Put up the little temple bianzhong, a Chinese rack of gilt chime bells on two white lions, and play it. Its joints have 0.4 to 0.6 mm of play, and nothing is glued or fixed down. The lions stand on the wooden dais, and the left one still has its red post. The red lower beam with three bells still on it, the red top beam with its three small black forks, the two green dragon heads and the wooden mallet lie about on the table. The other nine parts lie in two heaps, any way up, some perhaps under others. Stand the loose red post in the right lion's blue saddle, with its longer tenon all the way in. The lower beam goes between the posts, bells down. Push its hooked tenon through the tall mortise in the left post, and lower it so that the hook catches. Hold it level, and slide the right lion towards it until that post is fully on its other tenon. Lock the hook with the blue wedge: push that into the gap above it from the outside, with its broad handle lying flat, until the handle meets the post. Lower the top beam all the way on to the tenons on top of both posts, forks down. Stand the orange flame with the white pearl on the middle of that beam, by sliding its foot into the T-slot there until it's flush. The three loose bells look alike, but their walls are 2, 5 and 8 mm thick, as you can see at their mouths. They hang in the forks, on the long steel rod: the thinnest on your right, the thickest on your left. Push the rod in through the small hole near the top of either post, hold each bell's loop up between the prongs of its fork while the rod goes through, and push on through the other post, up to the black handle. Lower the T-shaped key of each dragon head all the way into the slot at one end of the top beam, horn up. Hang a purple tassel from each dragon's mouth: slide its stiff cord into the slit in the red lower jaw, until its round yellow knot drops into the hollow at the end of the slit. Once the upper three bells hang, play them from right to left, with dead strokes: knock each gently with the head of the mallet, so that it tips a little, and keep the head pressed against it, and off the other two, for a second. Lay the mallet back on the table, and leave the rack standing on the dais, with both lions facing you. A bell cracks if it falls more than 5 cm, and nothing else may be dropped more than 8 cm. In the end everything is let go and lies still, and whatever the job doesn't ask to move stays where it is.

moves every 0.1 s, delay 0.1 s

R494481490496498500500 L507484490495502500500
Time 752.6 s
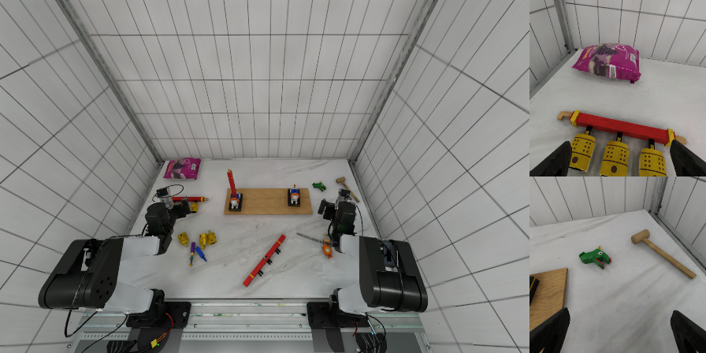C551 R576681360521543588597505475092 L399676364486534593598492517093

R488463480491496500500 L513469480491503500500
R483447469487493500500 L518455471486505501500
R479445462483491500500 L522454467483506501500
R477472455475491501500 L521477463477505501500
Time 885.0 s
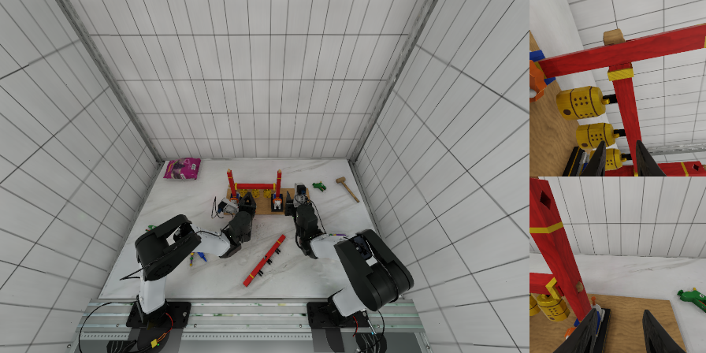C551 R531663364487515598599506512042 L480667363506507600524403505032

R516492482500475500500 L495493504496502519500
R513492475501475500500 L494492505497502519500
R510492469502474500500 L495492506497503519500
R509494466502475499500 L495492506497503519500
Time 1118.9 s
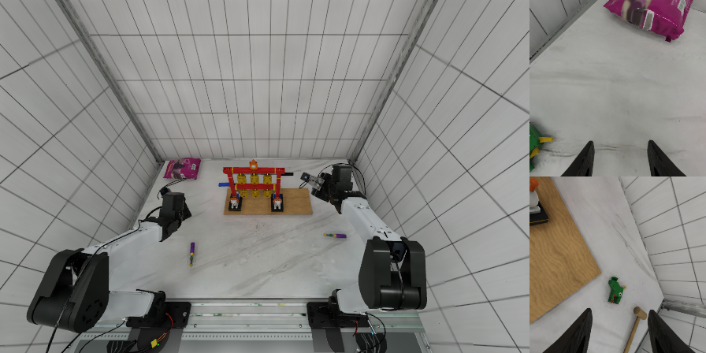C551 R556662376485566574547439564051 L397681353465570562584494554051

R515528515473510514500 L468511484485480485500
R514530515472511515500 L470513482484480484500
R515533513472511515500 L471511481484479484500
R516535510472512515500 L472509480484478484500
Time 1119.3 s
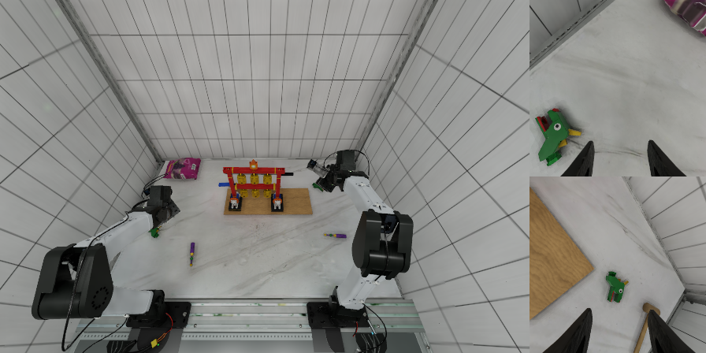C551 R564667386485577562562458566051 L386683350465582545571492570051

R516538504471512515500 L474508479485478484500
R514539500472512515500 L476507478486478485500
R506532493477508513500 L484506480489484489500
R503531489479507512500 L488504480490485490500
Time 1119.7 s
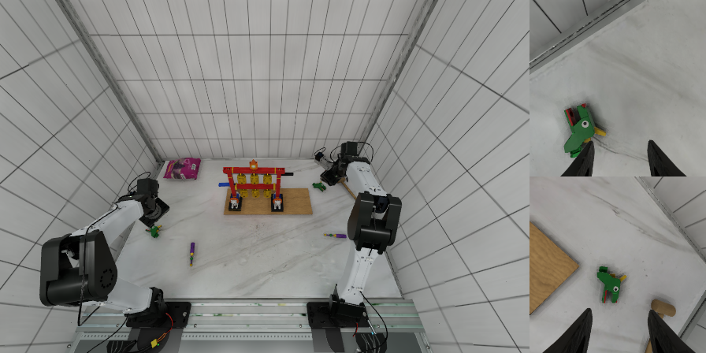C551 R572676392484587547576480562051 L378684346469591527553493585051

R501527488481506511500 L490503482490487490500
R502525492483506510500 L488501484491486491500
R502525491484506510500 L489501486492488492500
R498521488486503508500 L491501485493489493500
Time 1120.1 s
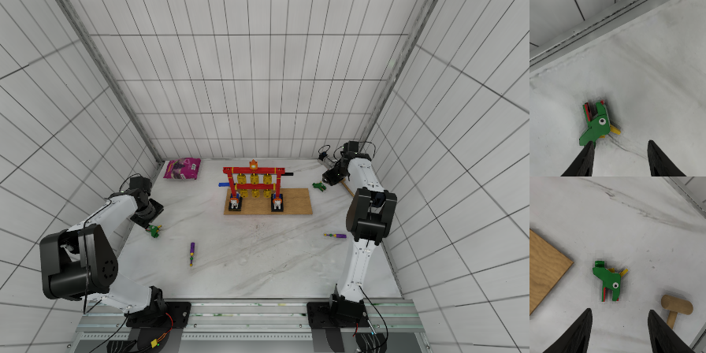C551 R575679393482590541581489558051 L375684343473594519544495590051

R494516488489501507500 L493501486493489493500
R491512489491499505500 L492500487494489494500
R491510491493499505500 L492499488494490494500
R491510492494498504500 L492500487494490494500
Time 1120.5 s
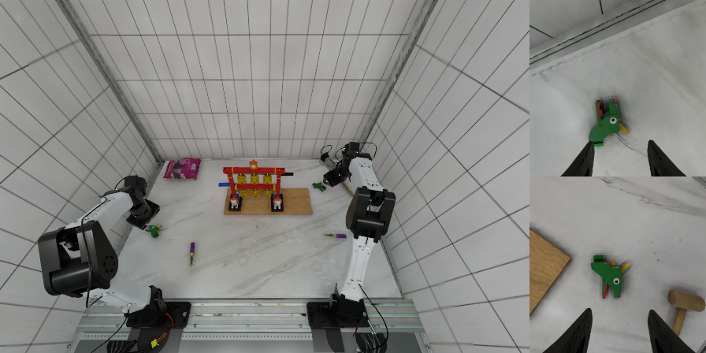C551 R575681392481591537582494557051 L372684341477596513536496593051

R491511492494498504500 L492499488494490494500
R492510493494498504500 L495500489495492495500
R494507495496498503500 L497501491496494497500
R496502497 L499501493497496498500
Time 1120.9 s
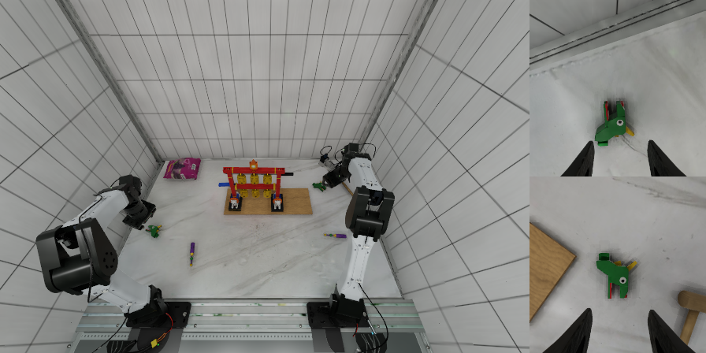C551 R574684391478592533582499557051 L371683339479597509531497595051

R498499498 L499500494497497498500
R499498500 L499500495497497498500
R500498501 L498500495497497499500
R500498501 L498500496498497499500
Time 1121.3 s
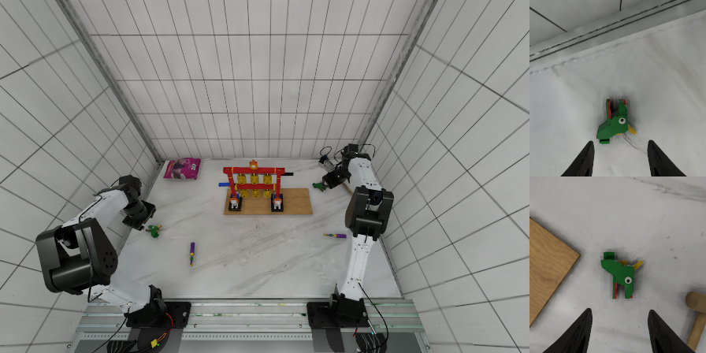C551 R574684390477592531582501558051 L371684338480598508529498596051

R501498501 L498500497
R501498501 L499500498
R501498501
R500498501
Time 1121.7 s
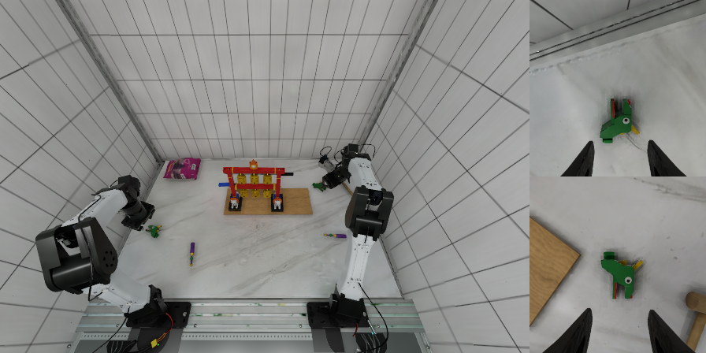C551 R574684390477592531581501558051 L371684338481598506528499596051

R500498501
hold
R501498501
R498510504
R496519507
R496522507
R495528505
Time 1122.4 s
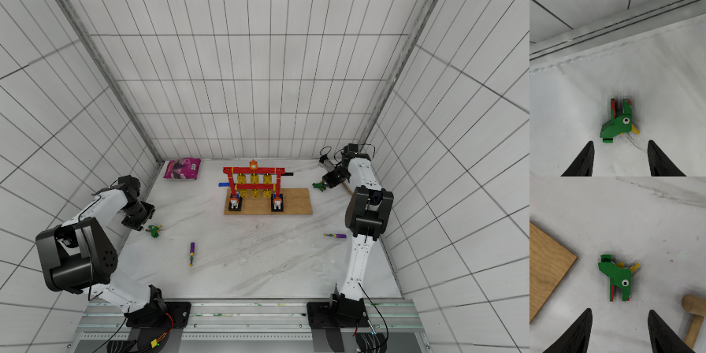C551 R574684392477591534581499558051 L371684338481598506528499596051

R495532503
R496530502
R496528501
R497524501
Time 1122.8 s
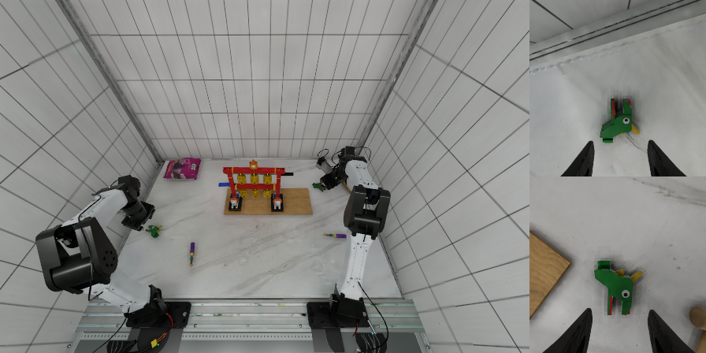C551 R573690393477591534581498559051 L371684338481598506528499596051

R497524500
R497522499
R497523499497501500500
R497523499497501500500
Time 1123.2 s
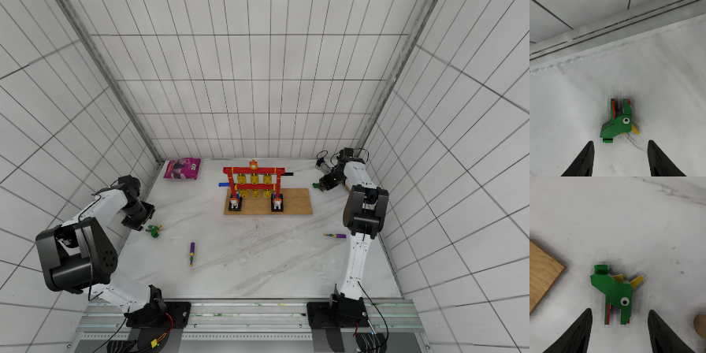C551 R572692394477591535580498559051 L371684338481598506528499596051

R497524499497501500500
R497524498497502500500
R497521497497502500500
R498518496497502500500
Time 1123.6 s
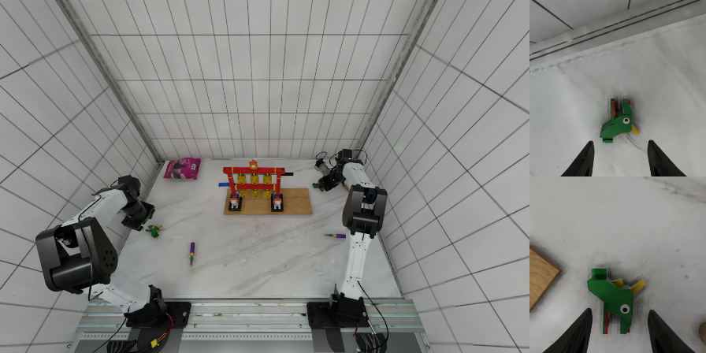C551 R572694394477591535580498559051 L371684338481598506528499596051

R499515497497502500500
R499514497497502500500
R499514497496502500500
R499514496497501500500
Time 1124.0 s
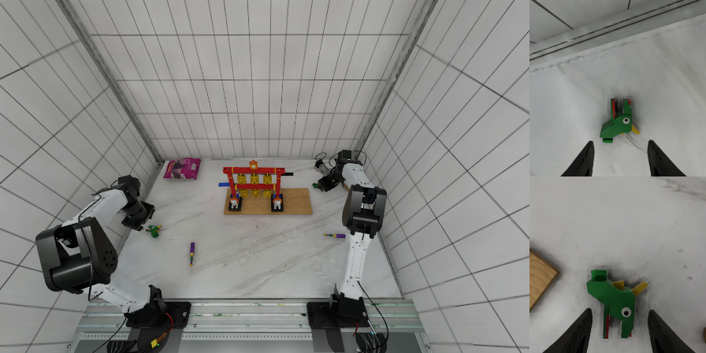C551 R571696394477591534581498559051 L371684338481598506528499596051

R499511497497501500500
R500505498
hold
R501498501
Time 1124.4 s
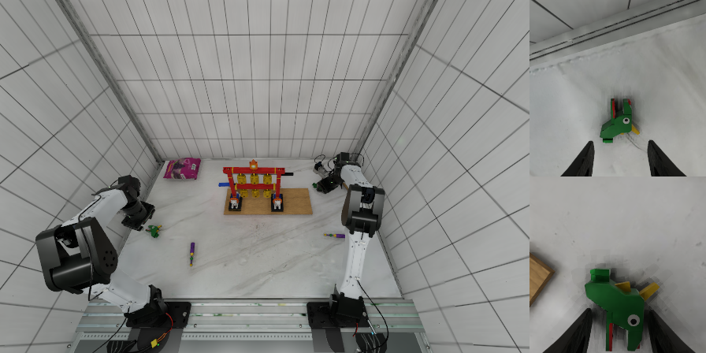C551 R571699393477592532581500558051 L371684338481598506528499596051

R501498501
R501498501
R501498501
R500498501
R500498501
R500498501
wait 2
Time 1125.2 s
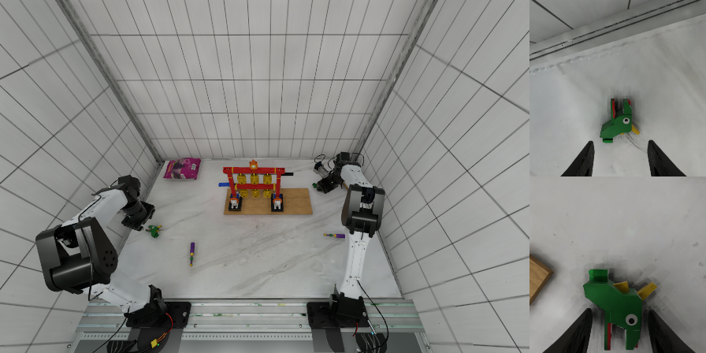C551 R571698394477592533581499558051 L371684338481598506528499596051

hold
hold
R499500499500500500463
R500500499500500500463
R500500499500500500479
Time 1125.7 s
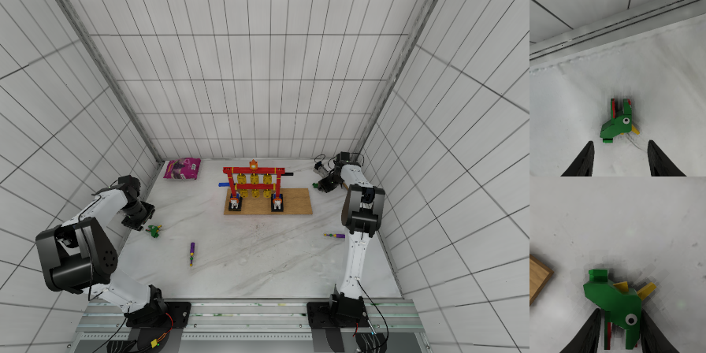C551 R571698394477592533581499558028 L371684338481598506528499596051

R500500499500500500487
R500500499500500500487
R500500500500500500487
R501491499
R502482499
R502469499
R502456501
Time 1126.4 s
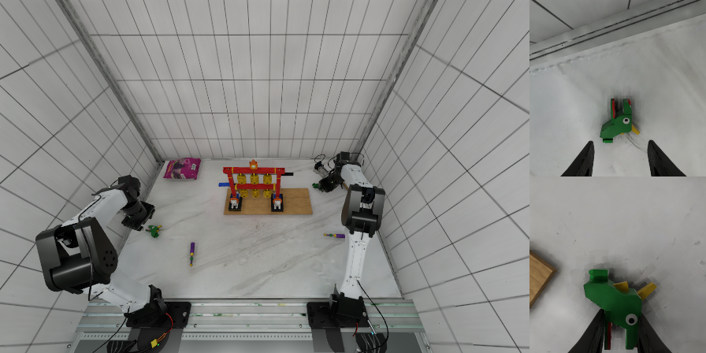C551 R571695394477592532581500558028 L371684338481598506528499596051

R502463501
R501474498
R501486495
R501487496
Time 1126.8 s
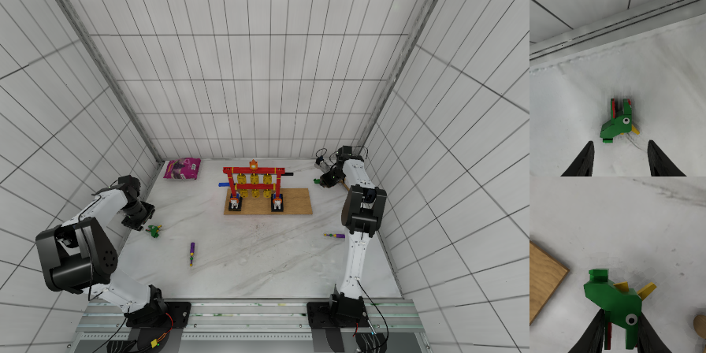C551 R571690394477592531581501558028 L371684338481598506528499596051

R502486499
R502486501
R502486502
R501486503503500500490
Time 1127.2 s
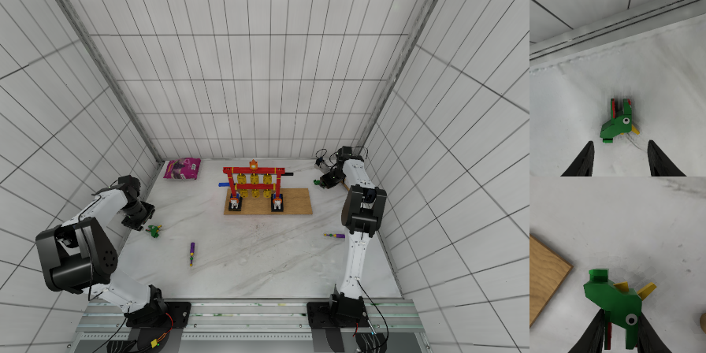C551 R571690393477593530581502558028 L371684338481598506528499596051

R500487503503500500490
R500489503
R500494502
hold
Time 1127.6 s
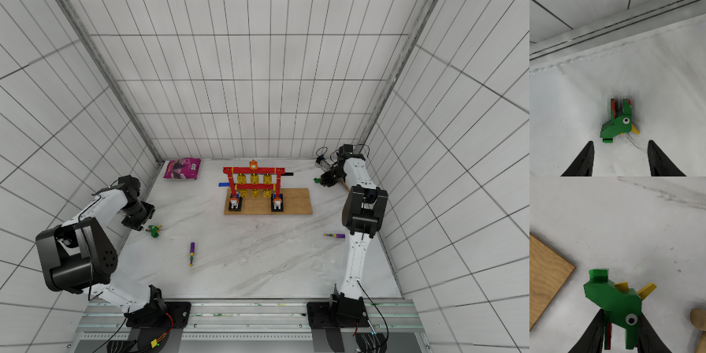C551 R571686394477592533581499558028 L371684338481598506528499596051

R500503499
R500503499
R500503499
R500503499
R500503499
R500503499
R500503499
R500503499
R500503499
R492486503505495497490
R484469507511491494490
R477453509517487491490
R473439512521484489490
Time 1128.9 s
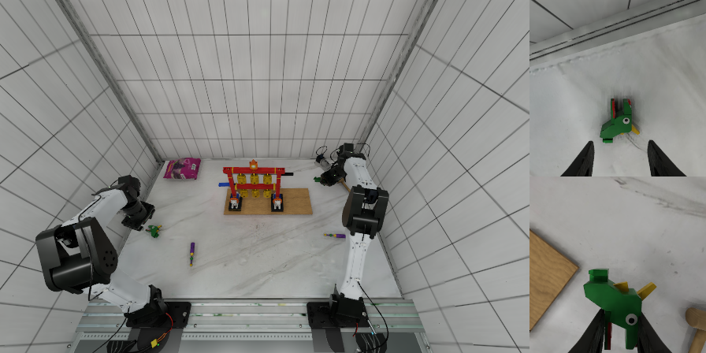C551 R568679394477590537577493563028 L371684338481598506528499596051

R472434513524483488490
R474437512523484487490
R477443507522486487490
R477445506522486487490
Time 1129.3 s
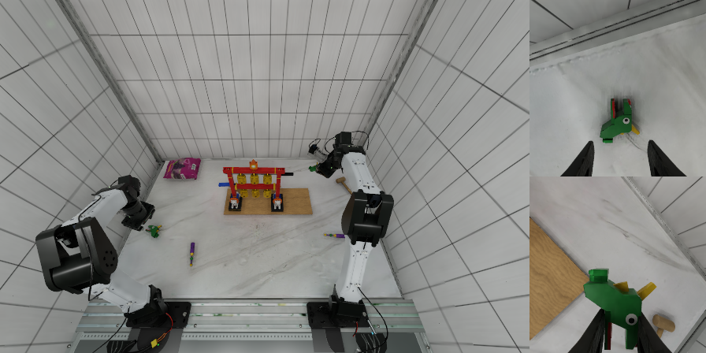C551 R560661396478583552566473571028 L371684338481598506528499596051

R476447503522486487490
R475445503523487487490
R475447501524488486490
R475448500525488486490
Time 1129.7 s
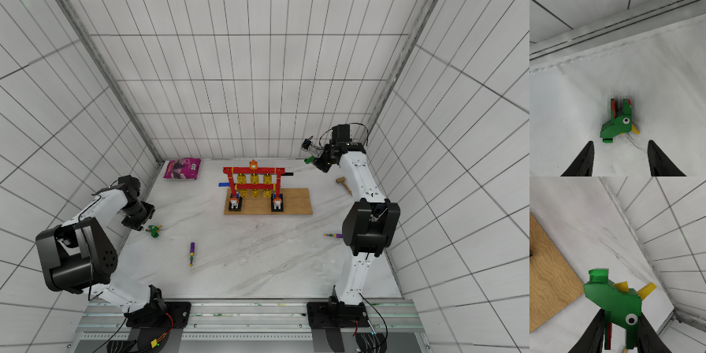C551 R551646395478574563552454572028 L371684338481598506528499596051

R476452498526488487490
R477453498527489487490
R477457496527490487490
R476457496528490487490
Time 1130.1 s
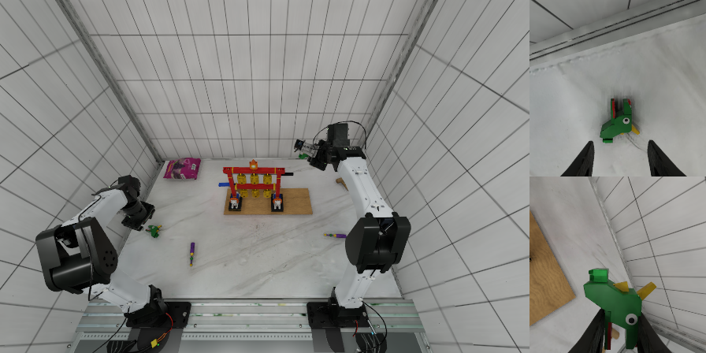C551 R542633389475561575534433566028 L371684338481598506528499596051

R476461493529491488490
R478464492530492489490
R479468488531493489490
R479470487532493489490
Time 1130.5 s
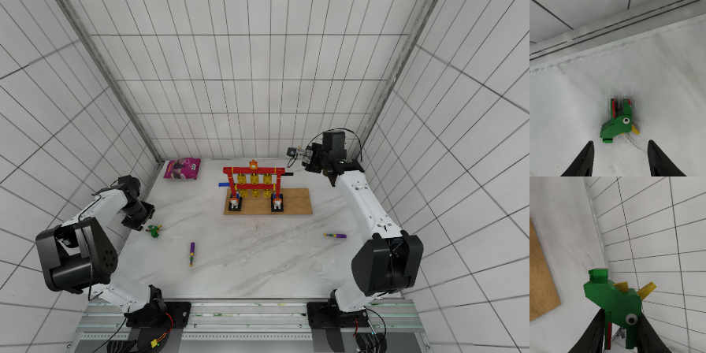C551 R535629384472549583521419555028 L371684338481598506528499596051

R480472482534493490490
R482474479535494491490
R485475476534495492490
R487473477533497493490
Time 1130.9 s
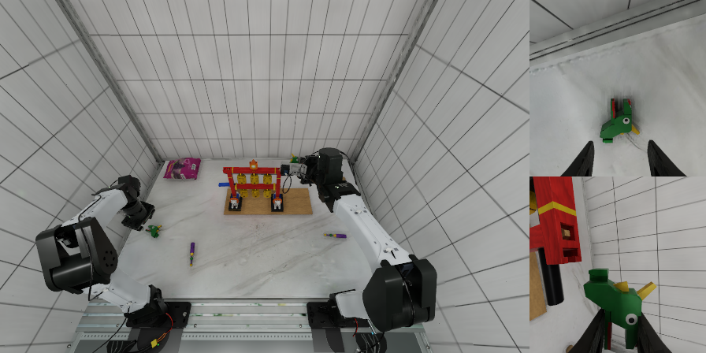C551 R528630372466530589507406534028 L371684338481598506528499596051

R491471482530498495490
R494472485526500497490
R496476488522500498490
R497479489519501499490
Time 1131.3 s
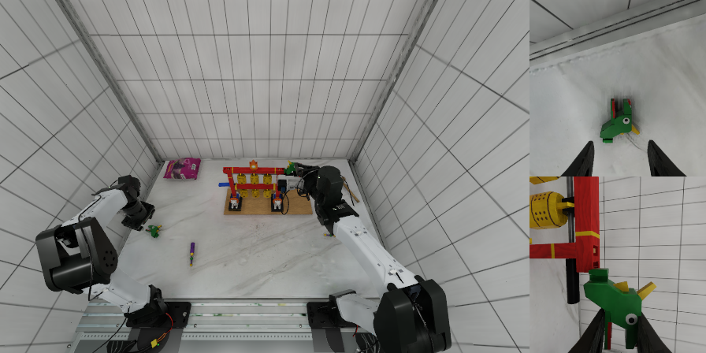C551 R526628366463516592502402517028 L371684338481598506528499596051

R498481490516501499490
R499482492514502499490
R499484493513502500490
R500486493512502500490
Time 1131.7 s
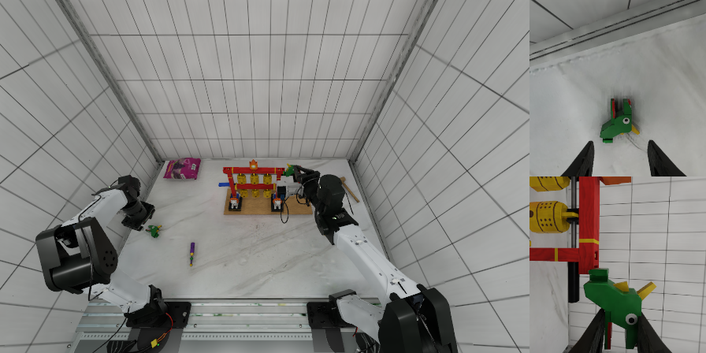C551 R525627363462509592500400510028 L371684338481598506528499596051

R500488493511502500490
R500487494511502500490
R500486496510502501490
R501486499509503501490
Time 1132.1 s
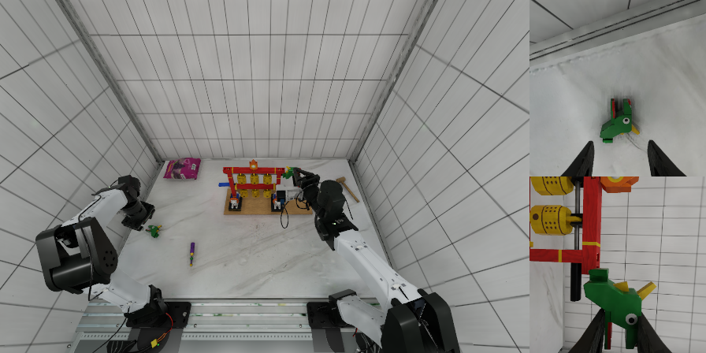C551 R524627361461506592498400505028 L371684338481598506528499596051

R502487500507503501490
R502488500506503501490
R501489500506503502490
R502489501506503502490
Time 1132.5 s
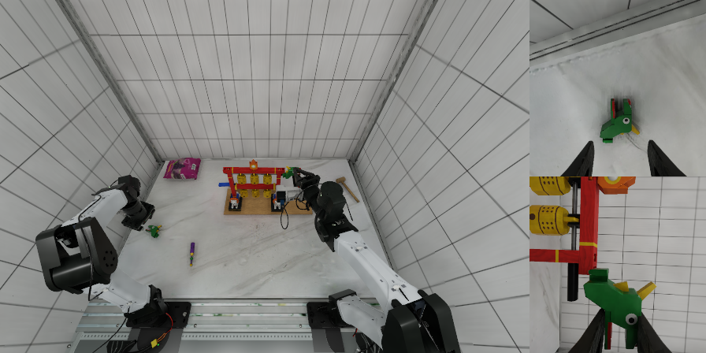C551 R524626360461503592498400503028 L371684338481598506528499596051

R502491501505503501490
R502493501503502501490
R501496501
hold
